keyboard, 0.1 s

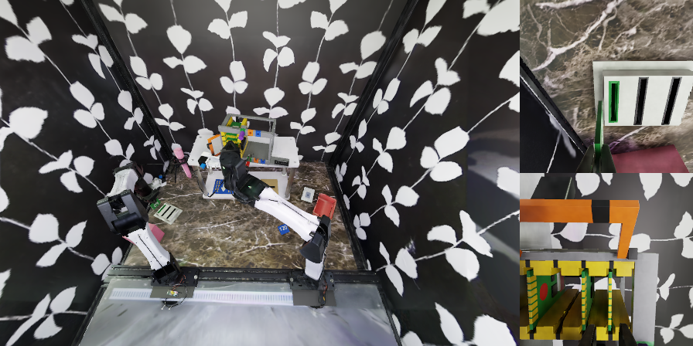R -104 447 506, -14 1 99, 0 -100 1, 19. L -548 810 468, 0 100 0, 91 0 -41, 3. Camera 908, 2 77 64, 100 -2 0

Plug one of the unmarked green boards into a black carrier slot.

R> r2 w5 x1 L> d3 f4 s1 i1 x3
